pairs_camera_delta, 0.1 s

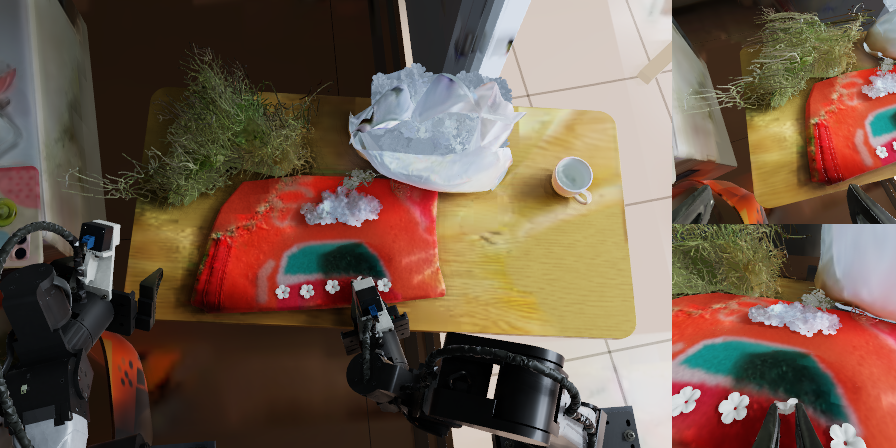R 37 98 1118, -28 -80 54, 95 -30 5, 13. L -283 59 966, 19 -49 85, 97 23 -8, 93. Camera 1124, 0 -31 -95

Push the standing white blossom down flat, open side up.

R: position x=-1 y=-1 z=-2 rotation rx=+0.7 ry=-1.8 rz=+1.5 grip=-3 | L: position x=+0 y=+0 z=+0 grip=-1
